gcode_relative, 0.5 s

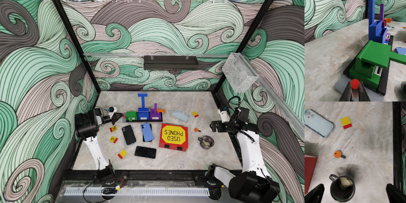R 266 -367 190, 52 2 -85, 6 -100 1, 93. L 431 302 53, 48 -86 -18, -87 -50 1, 12. Camera -120 60 894, 64 0 -77, 0 -100 1

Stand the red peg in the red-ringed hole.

T2 G91 G1 X-1.3 Y-14.9 Z-7.0 A-0.2 B0.6 C-0.2 S0.0
